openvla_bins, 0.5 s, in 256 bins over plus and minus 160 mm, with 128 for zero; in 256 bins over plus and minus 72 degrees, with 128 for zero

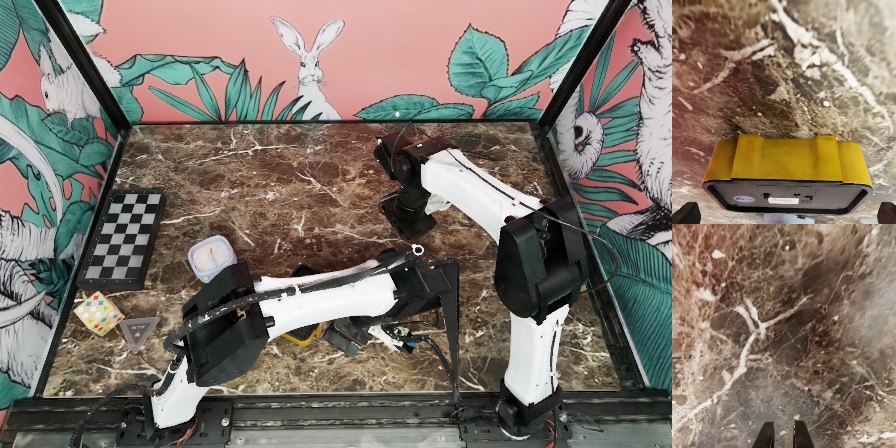R 139 18 868, 0 50 86, 49 76 -44, 11. L 16 173 775, -34 30 89, -46 77 -44, 95. Camera 836, 0 -52 -85

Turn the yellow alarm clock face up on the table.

128 129 129 128 128 128 29 128 129 128 128 128 128 254
